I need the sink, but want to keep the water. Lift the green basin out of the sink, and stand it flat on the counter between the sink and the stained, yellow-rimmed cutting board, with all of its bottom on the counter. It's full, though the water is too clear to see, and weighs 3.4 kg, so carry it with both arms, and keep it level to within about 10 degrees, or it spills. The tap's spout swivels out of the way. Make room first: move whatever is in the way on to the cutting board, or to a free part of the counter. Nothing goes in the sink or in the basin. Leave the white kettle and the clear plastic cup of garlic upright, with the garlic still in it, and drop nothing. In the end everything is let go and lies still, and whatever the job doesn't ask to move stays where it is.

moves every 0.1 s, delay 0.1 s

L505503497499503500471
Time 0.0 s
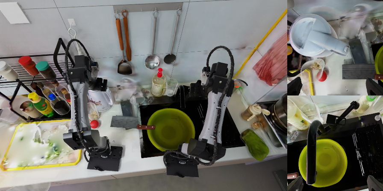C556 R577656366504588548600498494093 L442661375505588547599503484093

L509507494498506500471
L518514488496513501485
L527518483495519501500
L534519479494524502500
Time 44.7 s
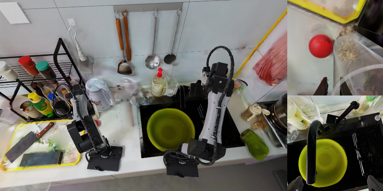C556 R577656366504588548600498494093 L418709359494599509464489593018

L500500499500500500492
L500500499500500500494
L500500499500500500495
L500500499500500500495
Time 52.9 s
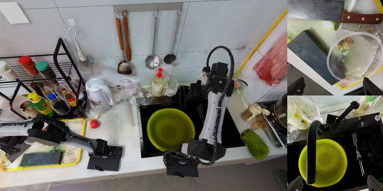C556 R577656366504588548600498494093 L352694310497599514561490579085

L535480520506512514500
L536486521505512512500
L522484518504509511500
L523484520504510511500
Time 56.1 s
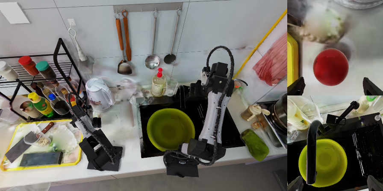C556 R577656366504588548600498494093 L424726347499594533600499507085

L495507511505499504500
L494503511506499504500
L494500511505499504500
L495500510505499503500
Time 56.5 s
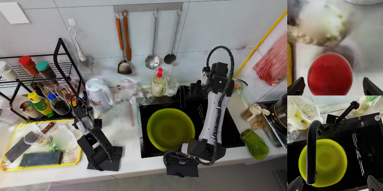C556 R577656366504588548600498494093 L424732347498594534600500506085

L495500509504499503500
L496501508504499502500
L496500508504499502500
L496497508504499502500
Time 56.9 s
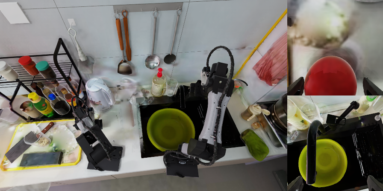C556 R577656366504588548600498494093 L424734348498594534600500506085

L496494508504499502500
L496493508504499502500
L497493507504499502500
L498493507504499502500
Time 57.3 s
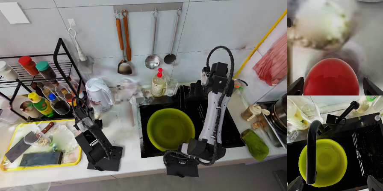C556 R577656366504588548600498494093 L423735348497594535600501506085

L498493506503500501500
L497492507503499501500
L497492507503499502500
L498491507504500502500
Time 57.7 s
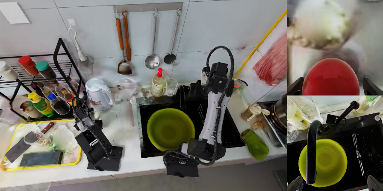C556 R577656366504588548600498494093 L424736348497594534600500506085

L497491507504499502500
L497491507504499502500
L497491507504499502500
L497491507504499502500
L497491507504499502500
L497492507503499502500
L498493506
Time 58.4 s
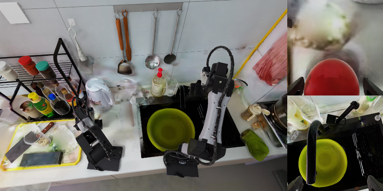C556 R577656366504588548600498494093 L423735348496593536600501507085

L498495504
L497495504
L497495504
L497495504
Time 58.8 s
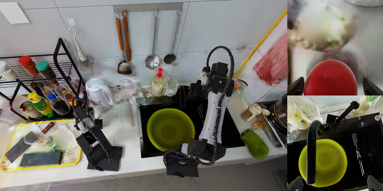C556 R577656366504588548600498494093 L424735349496593536600501507085

L497495504
L497495504
L497495503
L497496503
L498498501
L499499500
hold
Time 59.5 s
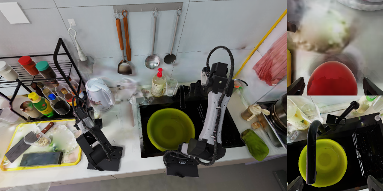C556 R577656366504588548600498494093 L423734350496593537600502507085

L499499500500500500495
L499499500500500500495
L499499500500500500493
L499499500500500500493
L499499501500500500493
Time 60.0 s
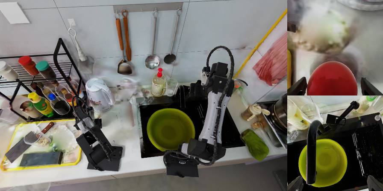C556 R577656366504588548600498494093 L423734350496593537600502507077

L500499501500501500493
L500499500500501500493
L500500499500500500493
L500500499500500500493
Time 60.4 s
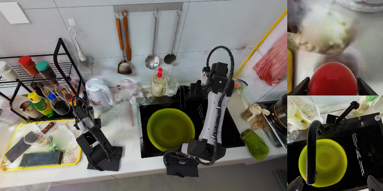C556 R577656366504588548600498494093 L423733350495593537600502507067

L501500500500501500493
L501501500500501499493
L501501499500501499493
L501500499500501499493
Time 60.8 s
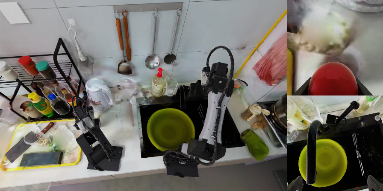C556 R577656366504588548600498494093 L423733350495593537600502507057

L501500500500501499493
L501501500500501499493
L501501500500501500493
L501501500500501500493
